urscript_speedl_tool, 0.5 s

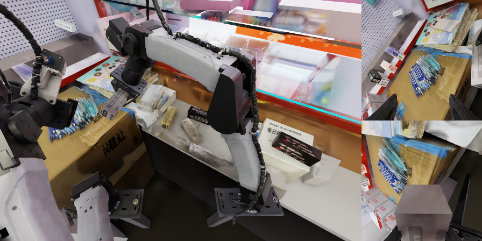R -201 333 401, -54 83 11, 80 55 -22, 40. L -309 240 272, -34 42 84, 84 54 7, 68. Camera 624, 1 76 65, 100 -1 0

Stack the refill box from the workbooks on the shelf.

speedl(in_tool([0.000, 0.002, 0.001, 0.00, 0.01, -0.01]), a=5) # right
rq_move(186) # right
speedl(in_tool([-0.024, 0.103, 0.036, -0.17, 0.36, 0.24]), a=5) # left
rq_move(65) # left
